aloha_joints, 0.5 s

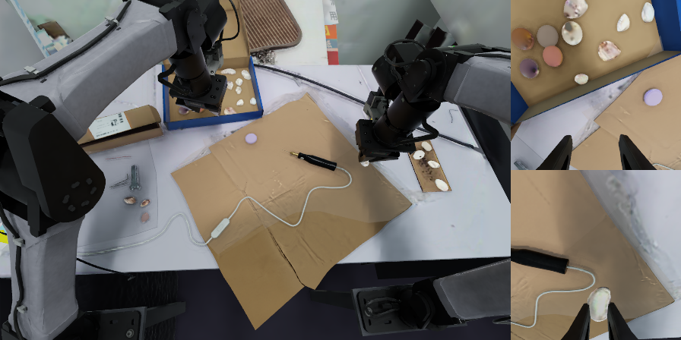R joints 6 98 72 -63 1 15, 302 -274 89, 0 0 -100, -15 -99 0, 18. L joints -28 134 128 -74 0 -11, 438 75 108, 15 -8 -99, -31 -95 3, 46. Camera 61 7 564, 42 -6 -90, -7 -100 3
[-0.496, 2.344, 2.243, -1.290, 0.007, -0.190, 0.50, 0.111, 1.708, 1.249, -1.096, 0.019, 0.263, 0.19]

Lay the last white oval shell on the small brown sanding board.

[-0.589, 2.417, 2.338, -1.300, -0.025, -0.253, 0.50, -0.156, 1.686, 1.179, -1.048, 0.010, -0.060, 0.17]
